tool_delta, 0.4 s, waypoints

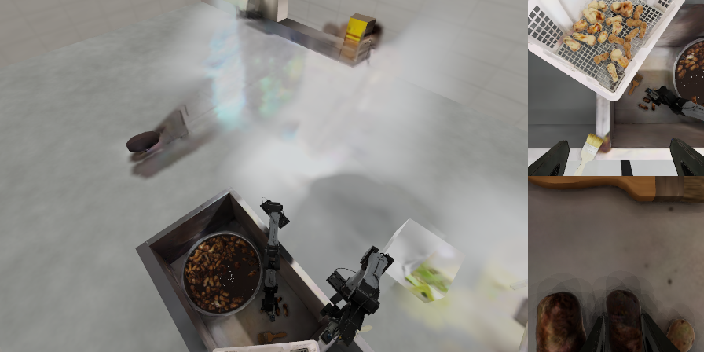R 39 1833 251, 2 89 -45, -99 -5 -15, 34. L 256 1135 91, -39 87 -29, -63 -2 78, 92. Camera 1447, 0 80 60, 100 0 0

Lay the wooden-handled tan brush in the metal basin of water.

R529500454499504500499 L473521550500503500447
